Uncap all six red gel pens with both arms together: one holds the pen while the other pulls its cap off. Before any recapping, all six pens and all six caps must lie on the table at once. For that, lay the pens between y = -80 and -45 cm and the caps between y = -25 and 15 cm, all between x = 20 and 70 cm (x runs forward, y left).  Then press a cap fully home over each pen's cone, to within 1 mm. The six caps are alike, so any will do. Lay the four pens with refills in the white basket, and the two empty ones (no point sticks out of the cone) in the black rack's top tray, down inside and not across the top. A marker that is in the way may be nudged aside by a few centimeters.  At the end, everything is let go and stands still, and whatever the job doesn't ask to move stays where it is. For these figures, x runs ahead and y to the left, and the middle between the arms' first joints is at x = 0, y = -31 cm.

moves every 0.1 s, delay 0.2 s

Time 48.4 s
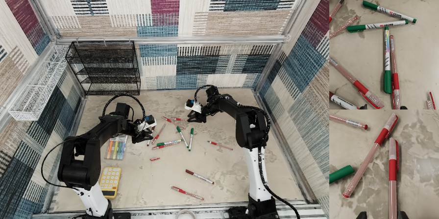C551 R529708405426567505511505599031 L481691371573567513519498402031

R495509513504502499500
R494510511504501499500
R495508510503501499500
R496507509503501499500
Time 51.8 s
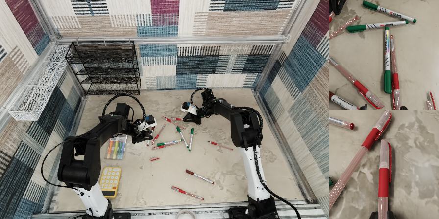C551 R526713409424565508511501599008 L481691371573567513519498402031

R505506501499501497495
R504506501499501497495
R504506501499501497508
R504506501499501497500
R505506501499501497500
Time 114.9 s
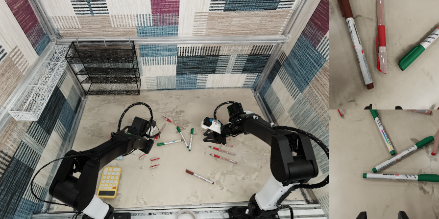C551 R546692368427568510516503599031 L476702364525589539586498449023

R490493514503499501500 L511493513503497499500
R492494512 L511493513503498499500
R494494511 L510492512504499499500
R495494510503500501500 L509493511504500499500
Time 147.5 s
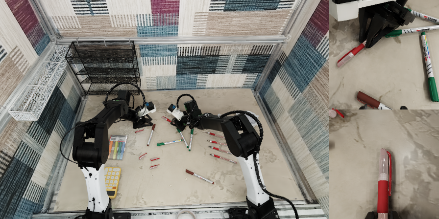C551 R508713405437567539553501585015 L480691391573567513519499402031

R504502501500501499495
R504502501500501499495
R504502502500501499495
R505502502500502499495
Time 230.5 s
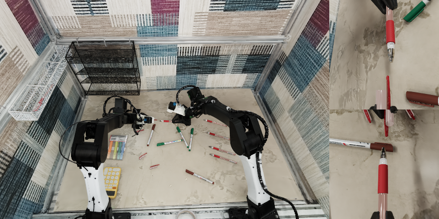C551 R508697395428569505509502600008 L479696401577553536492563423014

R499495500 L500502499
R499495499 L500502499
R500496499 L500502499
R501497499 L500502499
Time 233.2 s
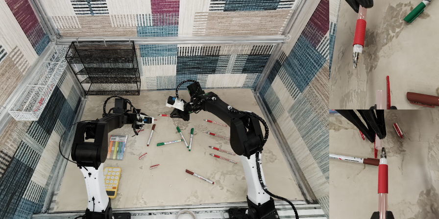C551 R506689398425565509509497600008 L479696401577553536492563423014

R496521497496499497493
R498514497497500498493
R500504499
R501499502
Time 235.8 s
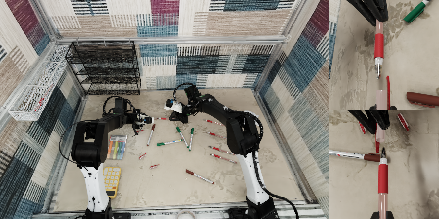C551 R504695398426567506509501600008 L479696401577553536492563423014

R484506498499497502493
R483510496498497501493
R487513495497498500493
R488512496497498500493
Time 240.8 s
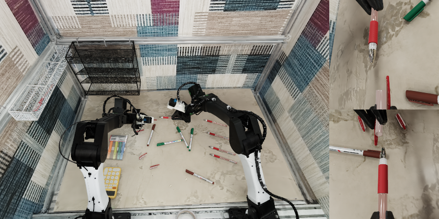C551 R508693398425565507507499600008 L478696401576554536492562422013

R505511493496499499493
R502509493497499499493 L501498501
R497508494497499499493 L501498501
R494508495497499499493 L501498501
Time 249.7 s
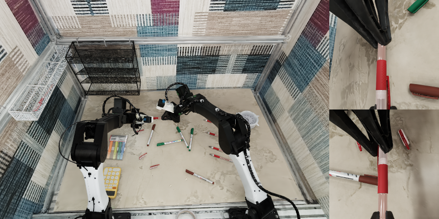C551 R494697400425566504505499600008 L477697402574555539493563422014

R508496496498502499493 L503496497500503497490
R508495496497502499494 L503495497501503496490
R508495496497502499494 L503495497501503496490
R508495497497502499494 L503495498501503496490
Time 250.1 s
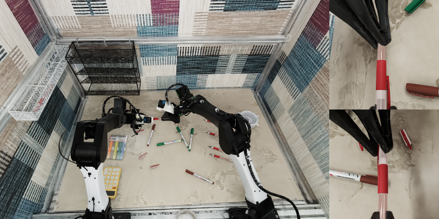C551 R494698399424565504505499600008 L477698402574556538493562422013

R508495497497502499493 L503495498501503496490
R508495497497502499493 L503495498501503496490
R507496497498502499493 L503496498501503497490
R506497498 L502497499501502497490
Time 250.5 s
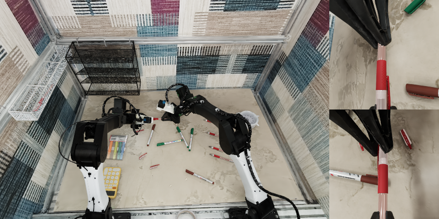C551 R494697399425566504506500600008 L477697401575555537493562422013

R504498500 L501498500
R503500501
R501500500
hold
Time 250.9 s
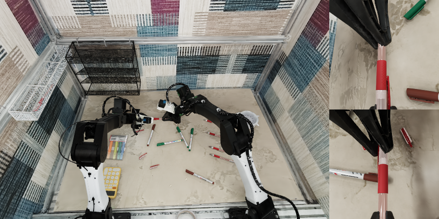C551 R495696398425566505507501600008 L478696401576554536492563423014

R500501499499499500526
R500500499499499500526
R500500500500499500519 L498501501
L491510505498494506490
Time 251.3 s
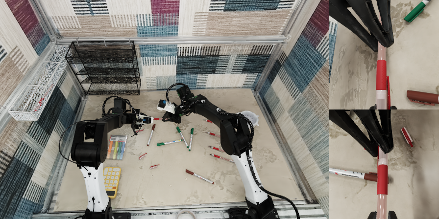C551 R495696397426567504506501600031 L480694400581548533492565424014

R499499502 L488513506497492509490
R499498502 L488513506497492509490
R499499502 L489513506497492509490
R499499502 L489512506498493508490
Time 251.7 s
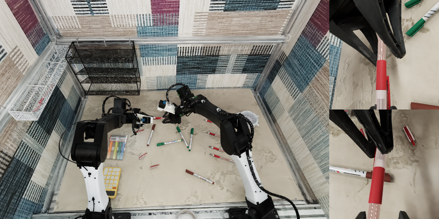C551 R495696397426567504506501600032 L481693400582547532492565425014

R504497501 L483510506498494507490
R509494500 L478508505499495505490
R519489497 L468499504501495504490
R527483493499501500500 L457491505503493504490
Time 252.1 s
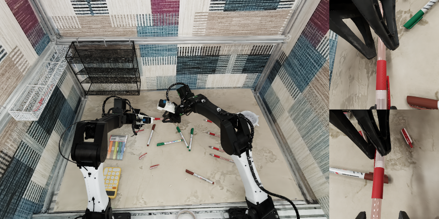C551 R496696398426567505506500600032 L479695400579551533493562422013

R523482490 L465489503504494503490
R525480484 L479473498507491503490
R525481480502500503500 L492461492509488502490
R525485479502501503500 L497459491509486502490
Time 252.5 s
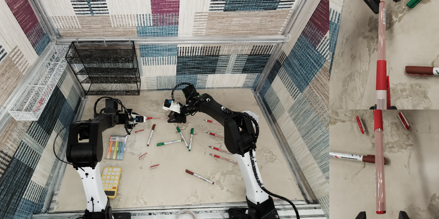C551 R505696398427569505509503600032 L467694401575552540498563422013

R527486481503502503500 L497453497511483502490
R528486485505502504500 L497454500511480502490
R526487485505502504500 L496461499509480502490
R525487485505501504500 L494458500509479502490
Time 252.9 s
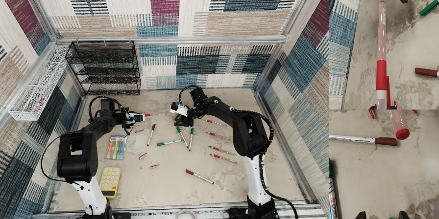C551 R514697391428569505512505599032 L467681396569549553507568427013

R525487484505501503500 L491456501510478502490
R524488483504501503500 L490458500509479502490
R525489483504501503500 L487456501510479503490
R524490484504501503500 L485455503510480503490
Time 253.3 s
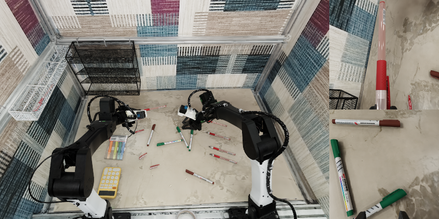C551 R524697387428569508515504599032 L467668393559546567518573434013

R525492482504501503500 L482455502510480504490
R517491486504500503500 L484467502508484504490
R517491485504500503500 L482464505508485505490
R518491485504500503500 L480459508509486506490
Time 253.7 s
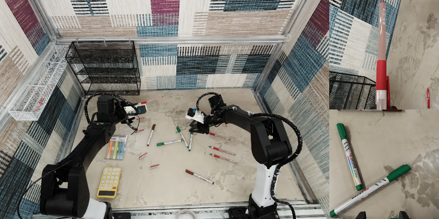C551 R533697382428569511519504598032 L464656392547541578525579444014

R523494481503501502500 L477450509511487507490
R518493485503501502500 L481454506511489506490
R518493485503500502500 L478455507512491508490
R518494483503500502500 L474457509511492510490
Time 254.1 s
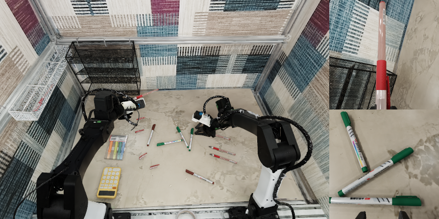C551 R540698379429569514521503598032 L460645393538537585527583451014

R523495480502501502500 L471453511512492511490
R519495482 L473459510511493510490
R518495482 L472464512510495511490
R518496479501500502500 L471467513509496513490
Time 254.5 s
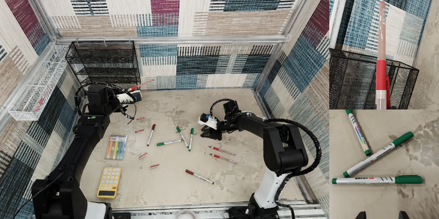C551 R548698376429568517524501597032 L455632395532531589523589461014

R522499476 L468463517509497514490
R518497478 L475470514508498512490
R517497479500500502500 L477472514507500512490
R518498477 L476474514507501513490
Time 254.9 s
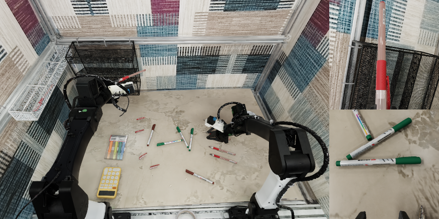C551 R555698373429568519526500597032 L447621399526527593516594469014

R521499474499501502500 L471468518508501514490
R517498477 L476473514507500512490
R516499476499500502500 L478473514507501512490
R516499476499500502500 L478473514507501513490
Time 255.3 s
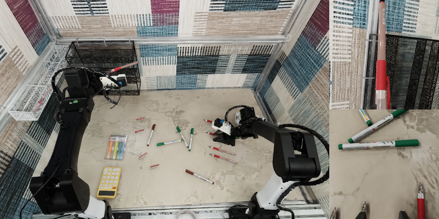C551 R563699370430568522529499596032 L439612403524523594506597475014

R520500473 L472468517508501514490
R515499476499500503500 L475475514507500512490
R517499474499500503500 L485486508504500508490
R518500473 L494498504502500505490
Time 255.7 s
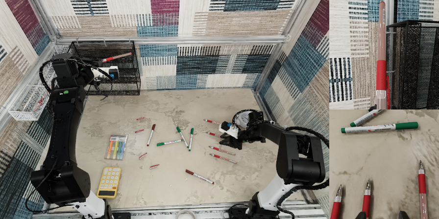C551 R571700366431569524531499595032 L432602407523519595496598482014

R520500472499500503500 L496501504501500504490
R511499476 L495500505501499503490
R505499477498499503500 L494500505501498503490
R503498478498499503500 L494499505502498503490
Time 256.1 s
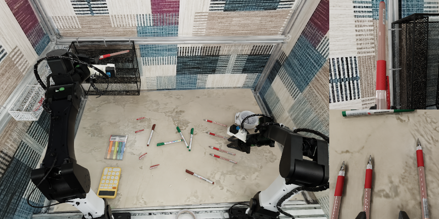C551 R579701363432568526534498594032 L432602407525519595494598482014

R504498479498499503500 L494499504502498502490
R504498480498500503500 L495497503502498502490
R501497481498499503500 L495497503502498501490
R499498482498499503500 L497496502502498501490
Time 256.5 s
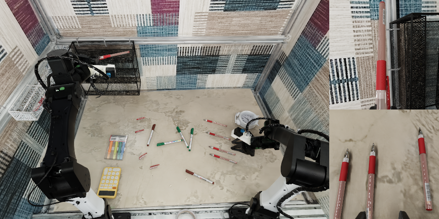C551 R583701360432569527534497594032 L432602407525520595492598481014

R500498482498500503500 L498496501
R500498482497500503500 L499496500
R499498482497500504500 L500497500
R495498484497500504500
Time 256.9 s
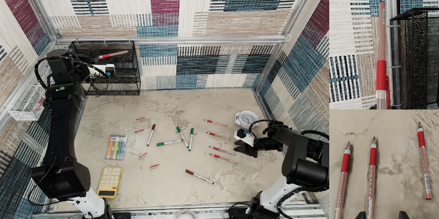C551 R586702359433569527535496594032 L431602408523519596492598482013

R493498486497500504500
R491498487497499504500
R491497487497499504500
R491497487497500504500
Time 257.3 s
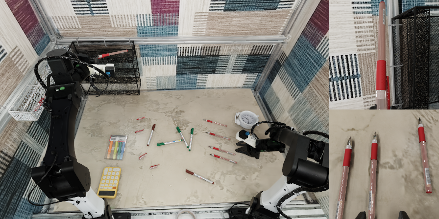C551 R587702358433569528534496594032 L431602408522518596492598483013

R492497488497500504500
R493497490497500503500
R495497494
R497498497
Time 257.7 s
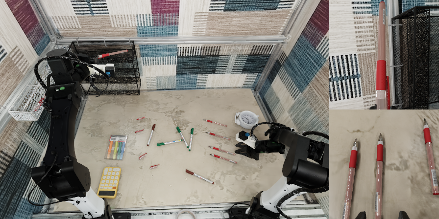C551 R586701356431568526534499594032 L431602408522518596492598483013

R498500498
hold
hold
hold
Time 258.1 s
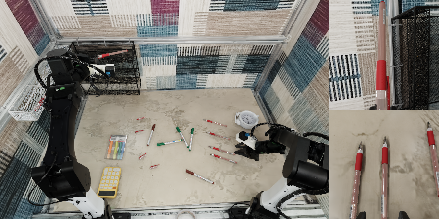C551 R585701355430567525534500594032 L431602408522518596491598483013

hold
L497502509502501503490
L494504520504502506490
L490507533507504510490
L486512542509505513490
L485514544510505515490
L486511543511506516490
L488505541513507517490
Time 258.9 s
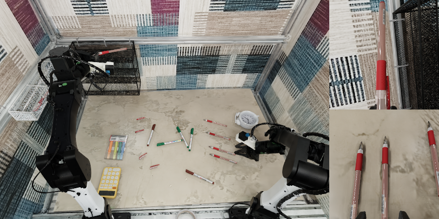C551 R585701355430567525534500594032 L427606420523515596482598489013

L488501540513507517490
L489505538512506515490
L491509534510506513490
L494513529507505511490
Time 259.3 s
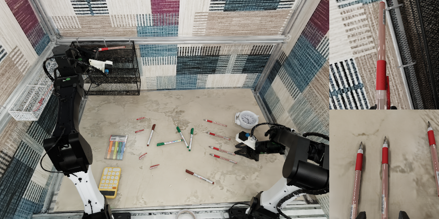C551 R585701355430567525534500594032 L423607433526508596467595501014

L496511520504504508490
L497510515503502506490
L498511512502502504490
L498512513501501503490
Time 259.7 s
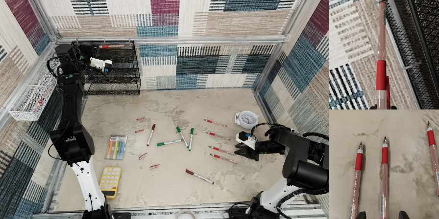C551 R585701355430567526534500594032 L422610441529505596460591508013

L498514512
L498516511
L499515510
L500514510
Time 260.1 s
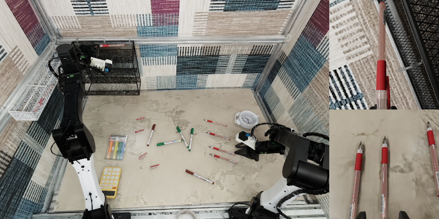C551 R585701355430567526534500594032 L421612443529504596459591509013

L500514510
L500516511
L499514509
L499512507
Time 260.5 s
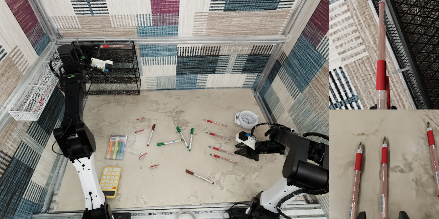C551 R585701355430567526534500594032 L421613445529504596458590509013

L499510505
L500508504
L500508504
L500508504
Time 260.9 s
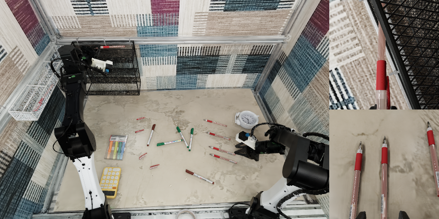C551 R585701355430567526534500594032 L421614446529504596458590509013

L499507503
L500505502
L500505502
L500506502
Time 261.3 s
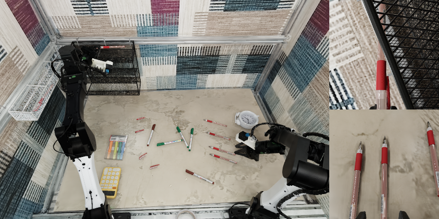C551 R585701355430567526534500594032 L420615446529503596458590510013

L500506501
L500506501
L499506501
L500506501
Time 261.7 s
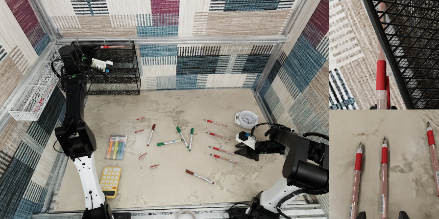C551 R585701355430567526534500594032 L420615446530503596457590510013

L500506501
L500505501
L499506501
L500505501
L499505501
L500505501
L500505501
L500505501
L500505501
L500505501
L500505501
L500505501
L500504501499500499514
L500504501499500499510
L499503501498500499508
L497508501497499499500
L498506501492499484500
L498505501487499468500
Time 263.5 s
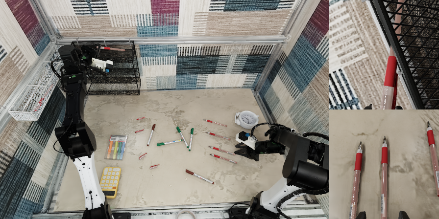C551 R585701355430567526534500594032 L421614446531502595457590512023

L498505501482499451500
L499502501479500441500
L500500500478499435500
L501500500477500431500
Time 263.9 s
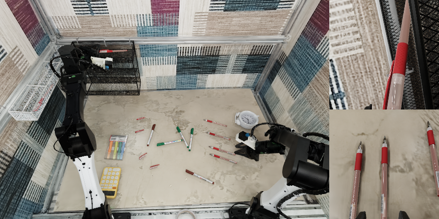C551 R585701355430567526534500594032 L420615447530503595489599500022

L502503500475500429500
L503506500474501429500
L505508501480501447500
L505508501487502466500
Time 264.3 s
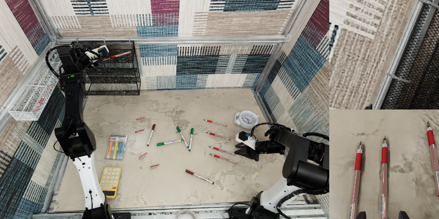C551 R585701355430567526534500594032 L418613447530502595549586483022

L505507501492502481500
L505507501495502489500
L506506501496502493500
L506506501497502495500
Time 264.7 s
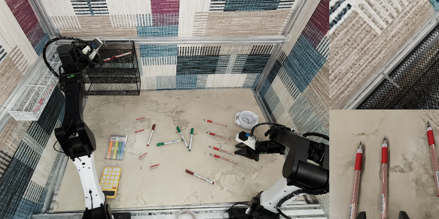C551 R585701355430567526534500594032 L417614447530502595569568477022

L505506501498502497500
L505506501498502498500
L505505501
L505505501
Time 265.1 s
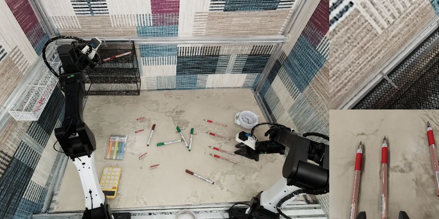C551 R585701355430567526534500594032 L417614447530502595572565476022

L505505501
L505505501
L505505501
L504505501
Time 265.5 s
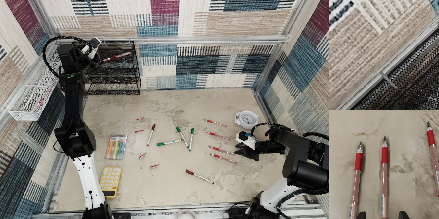C551 R585701355430567526534500594032 L417615447530502595572565475022

L506504490498501501510
L507502479497500501510
L508502465495500501507
L509499457494499501500
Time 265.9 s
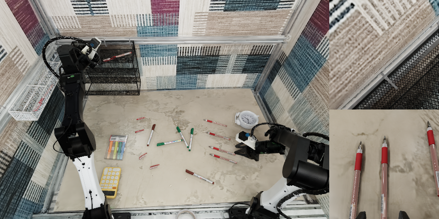C551 R585701355430567526534500594032 L418615445530502595572565475031

L508494452495499502500
L510496453495500503500
L511491454498500504500
L513480453501501505500
